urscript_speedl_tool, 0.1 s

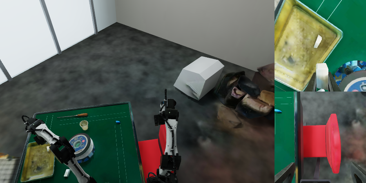R 174 1022 747, -7 88 46, 99 1 13, 94. L -636 1176 685, -17 97 15, 69 0 73, 18. Camera 1328, 0 71 71, 100 0 0

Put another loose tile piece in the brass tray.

speedl(in_tool([0.000, 0.000, 0.000, 0.00, 0.00, 0.00]), a=5) # right
rq_move(0) # right
speedl(in_tool([-0.021, -0.116, 0.089, 0.06, -0.20, -0.16]), a=5) # left
rq_move(255) # left
